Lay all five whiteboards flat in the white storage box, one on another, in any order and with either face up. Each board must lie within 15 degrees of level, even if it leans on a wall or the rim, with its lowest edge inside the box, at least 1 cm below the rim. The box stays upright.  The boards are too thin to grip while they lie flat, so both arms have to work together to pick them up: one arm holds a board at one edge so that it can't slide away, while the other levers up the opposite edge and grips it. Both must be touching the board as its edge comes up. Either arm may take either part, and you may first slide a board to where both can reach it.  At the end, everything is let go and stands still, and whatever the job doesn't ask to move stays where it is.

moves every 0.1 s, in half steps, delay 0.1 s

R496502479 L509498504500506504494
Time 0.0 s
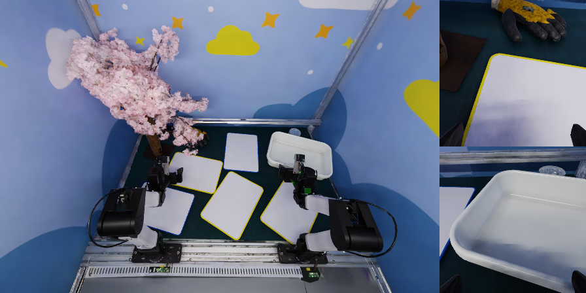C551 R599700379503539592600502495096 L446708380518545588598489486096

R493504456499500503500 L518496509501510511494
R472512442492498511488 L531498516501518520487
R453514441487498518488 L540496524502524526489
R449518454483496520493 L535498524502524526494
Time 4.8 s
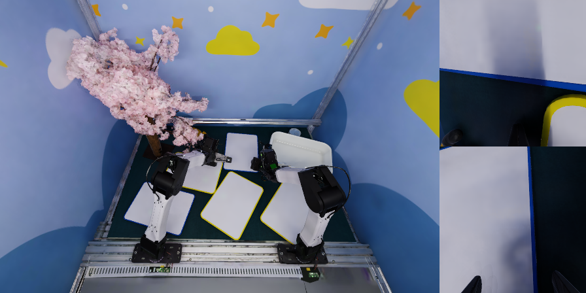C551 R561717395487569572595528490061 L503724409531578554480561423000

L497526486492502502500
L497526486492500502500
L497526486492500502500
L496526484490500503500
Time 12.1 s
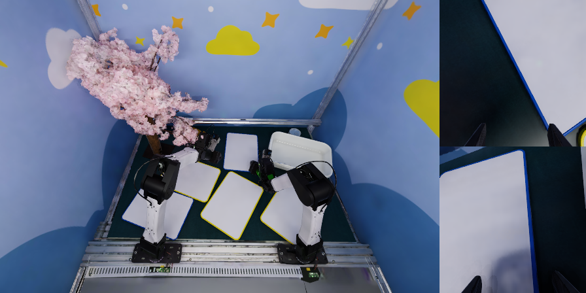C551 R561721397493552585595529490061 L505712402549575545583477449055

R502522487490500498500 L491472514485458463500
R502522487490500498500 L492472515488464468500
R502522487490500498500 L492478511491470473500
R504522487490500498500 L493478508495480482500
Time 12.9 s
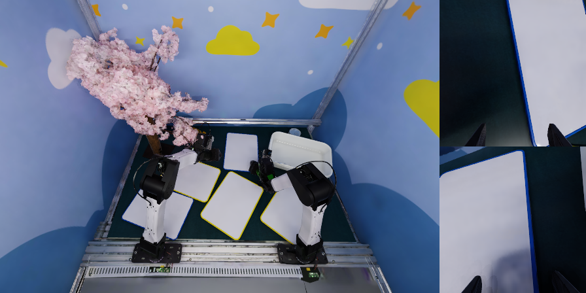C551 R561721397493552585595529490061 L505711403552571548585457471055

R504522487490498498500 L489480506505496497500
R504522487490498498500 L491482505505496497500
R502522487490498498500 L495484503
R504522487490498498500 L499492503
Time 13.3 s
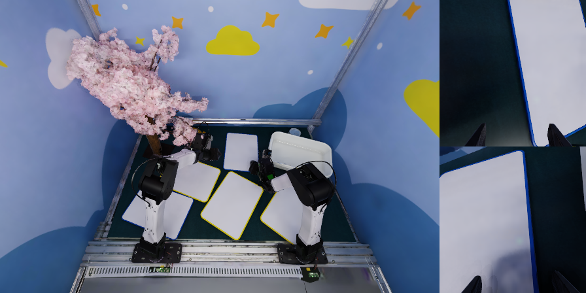C551 R561721397493552585595529490061 L504709404552569550585456472055

R504522487490498498500
R502522487490498498500
R502522487490498498500 L499504498
R502522487490498498500 L499504498
R502522487490498498500 L499504498
R502522487490498498500
R502522487490498498500
R495508491492498497500
R489494497495498498500
R480492497496496500500
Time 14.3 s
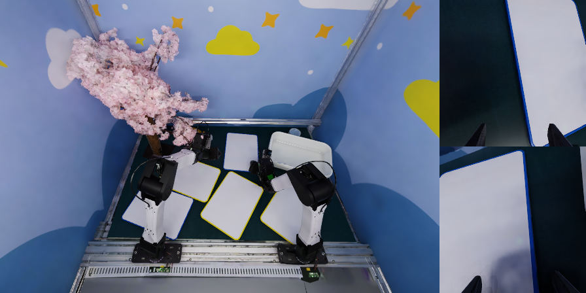C551 R561721397494552585595529490061 L504708404552569550585456472055

R470492495496494500500
R459490494497496504500
R449488493496496505500
R444488493497498506500
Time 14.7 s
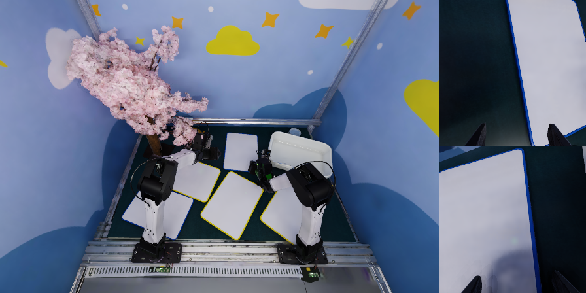C551 R559721396496553585596527488061 L504708404552569551585456472055

R445488495498502505500
R439488496499508507500
R432490499501514506500
R427490502502518508500
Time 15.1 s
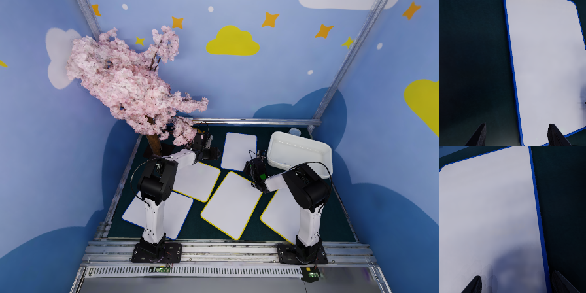C551 R553721395499555584595526484061 L503708404552569551585456472055

R425490503502522508500
R437490504502518508500
R447490503503516510500
R465490502503510510500
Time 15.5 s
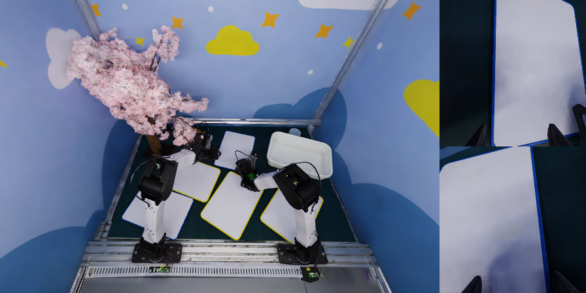C551 R544721395509554583593525474061 L503708404552569551585456472055

R473490505503504510500
R491486505502500508500
R503482505503498505500
R505482504
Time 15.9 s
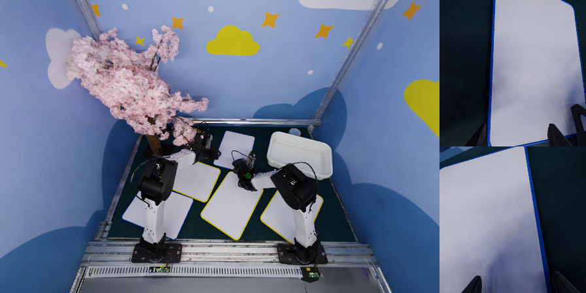C551 R543721395513554583591526469061 L503708404552569551585456472055

R508458503
R509436500
R506436503
R502438512507500505500
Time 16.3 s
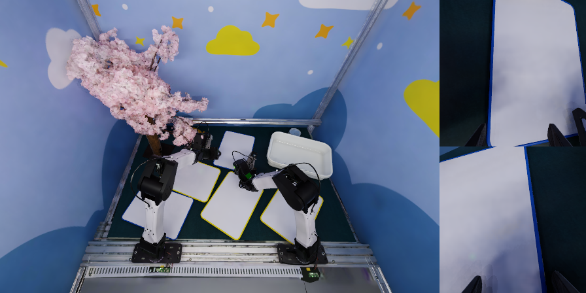C551 R545722392512559580593522470061 L503708404552569551585456472055

R497438524514500509500
R496438527516502510500
R493434531519502510500
R493436531519502510500
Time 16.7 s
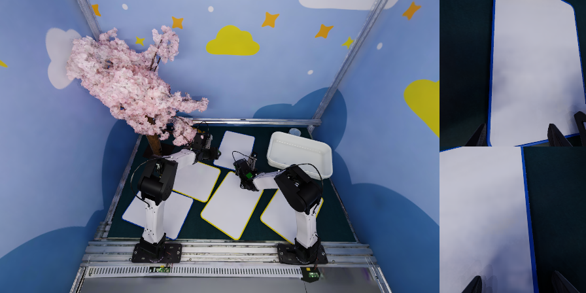C551 R545722391513560579593521469061 L503708404552569551585456472055

R492438529518502509500
R491438530519500510500
R487444527518500509500
R485456524515500508500
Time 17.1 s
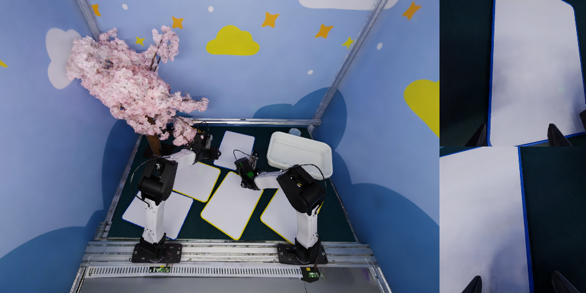C551 R546718392512558580592524469061 L503708404552569551585456472055

R487472518512500505500
R493488508505500502500
R499496503
hold
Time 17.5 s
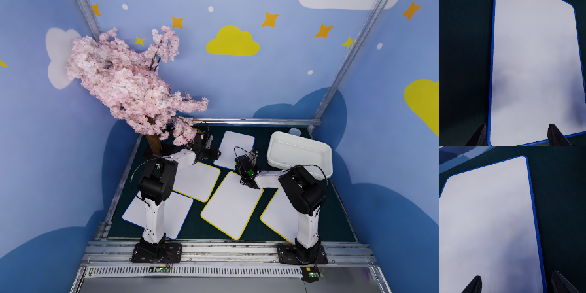C551 R544714395510555583591528470061 L503708404552569551585456472055

hold
R502488504503504496508 L502526499500498500500
R501476506503508494508 L505550497500496500500
R502476512510516488522 L504560498
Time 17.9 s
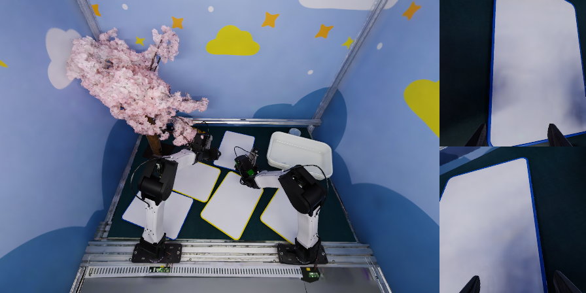C551 R544712396512553584591528470068 L503710403551569550586456473055

R505486513511524483518 L504560507
R504512507511528478520 L503560505499498503500
R506542503509532475511 L499560503497498504500
R513570495504528478506 L501546502
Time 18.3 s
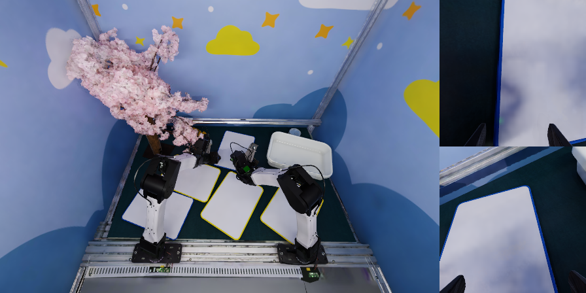C551 R543707400524543587589526463096 L503718403550571550586456475055

R516574492504524482500 L501534502
R516564492503516489500 L504524503
R509552495502512495500 L503524501
R504544495501506497500 L503524501
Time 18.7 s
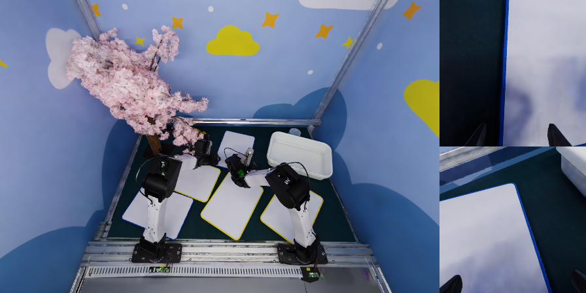C551 R545715400534540585588519456096 L503719403550571550586457475055

R502544495 L503524501
R502546490 L500524500
R502552487495502498500 L498522496
R502554486492500497500 L496522493494500501500
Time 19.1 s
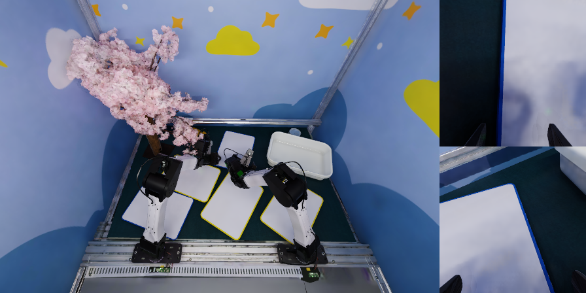C551 R544716401534538586587521456096 L504719404551569552586456474055

R503558485489500497500 L494522489492500502500
R503556485489500497500 L494522489492500502500
R503552485492500497500 L494522488492498502500
R502546486492500497500 L494522488493498504500
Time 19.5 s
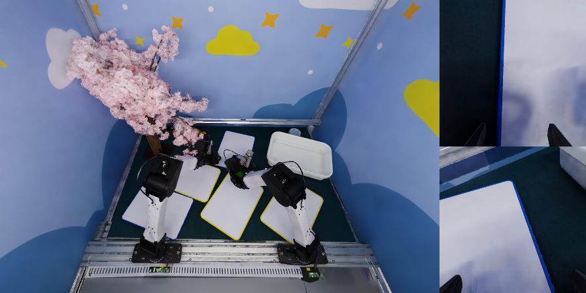C551 R544718400535539586587521455096 L504719404551568552586456473055

R502544486492500497500 L494522488493500504500
R503544485492500497500 L494522488492500502500
R503544485491500496500 L495522487492500502500
R502538486491498496500 L494522488493500504500
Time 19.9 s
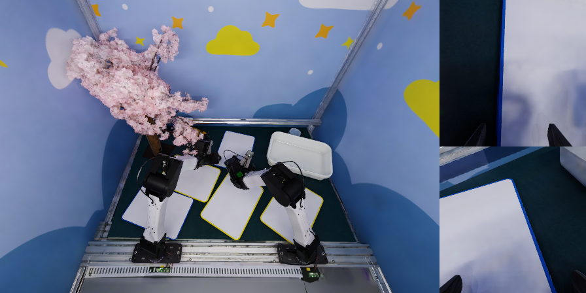C551 R544720400535539585587521455096 L504719404551568553586456473055

R503526489494498497500 L494522488491500505500
R504522491495498498500 L494522488491500505500
R504522491495498498500 L495522487490500503500
R504522491493498499500 L494520488493500504500
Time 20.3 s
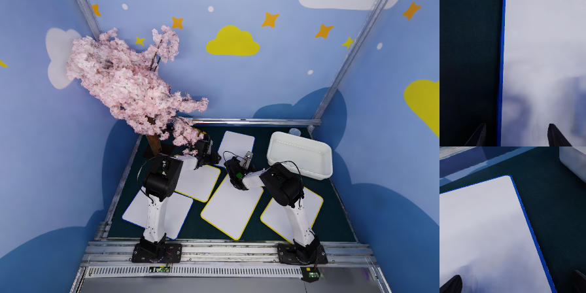C551 R544720400535538585587521455096 L504719405551568553586456473055

R503522492492498497500 L494520488493500504500
R504522491492498497500 L495520487493500504500
R503522492492498497500 L494522488490500503500
R503522492492498497500 L494520488493500504500
R504520491492500497500 L495520487493500504500
R504520491492500497500 L494520488493500504500
R504520491492500497500 L495520487493500504500
R505518493495500498500 L495520487493500504500
R503518492495500498500 L494520488493500504500
R503518492495500498500 L494520488493500504500
R504520491493500499500 L495520487493500504500
R483514498493498499500 L496524484490500503500
R463510503494498501500 L497528481490500503500
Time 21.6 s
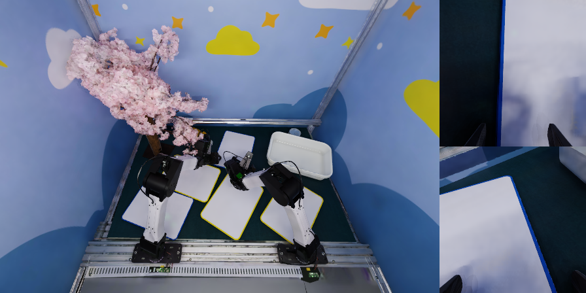C551 R544720400535538585587521455096 L504719405551568553586456473055

R449506506496496505500 L498536474486502503500
R438504507498492510500 L499544469484502504500
R436500506501488515500 L509548461481506503500
R437498508501486520500 L514552454480508501500
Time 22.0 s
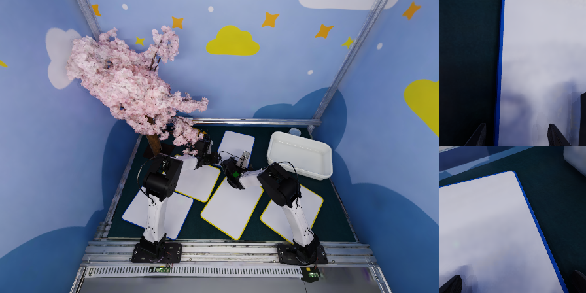C551 R540721400536540584588516455096 L504719405551568553586456473055

R430492509503482528500 L521552450479510499500
R420486510506478533500 L529550444477514499500
R421472512496476540500 L528550445477514499500
R421460512486474546500 L528550445477514499500
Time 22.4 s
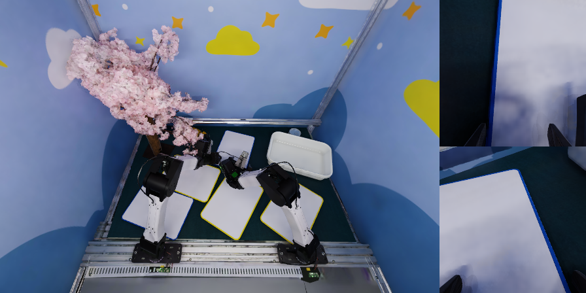C551 R540721400536540584588516455096 L504719405551567553586456473055

R420458510471472549500 L528550445477514499500
R417456510462470552500 L528550445477514499500
R419454509457470552500 L527550443477514499500
R420448506456470554500 L527550443477514499500
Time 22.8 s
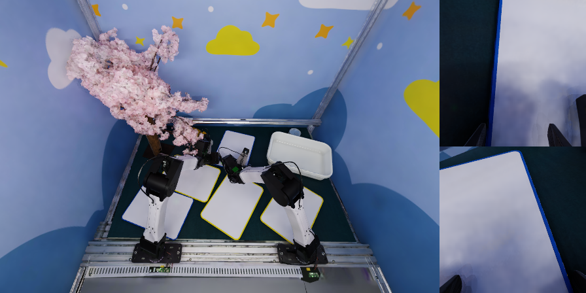C551 R539722400530556578588515455097 L504719405551567553586456473055

R419442504460470557500 L527550443477514499500
R418436502461470559500 L526550441477514499500
R422428502467470562500 L526550441477514499500
R426420500472470564500 L526550441476514497500
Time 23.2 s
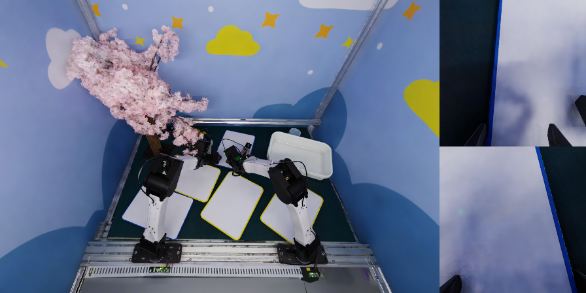C551 R538722400515579559588517455097 L504719405551567554586456473055

R428408501482470568500 L526550441476514497500
R431400502489470569500 L526550441475514500500
R438392507499470571500 L526550441475514500500
R445382511509470570500 L526550441475514500500
